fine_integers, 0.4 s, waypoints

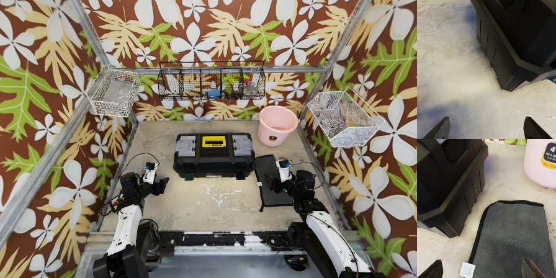R 266 -253 117, 79 31 -52, 32 -94 -6, 69. L 262 293 105, 76 -37 -54, -36 -92 12, 69. Camera -110 45 874, 62 1 -78, 0 -100 -2
26591,-25277,11680,-25432,-3769,-14009,6932,26191,29258,10483,25071,-3883,13221,6920

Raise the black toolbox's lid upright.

29942,-22443,12319,-22063,-7306,-14848,6994,30401,27840,12418,22068,-7127,14937,6952
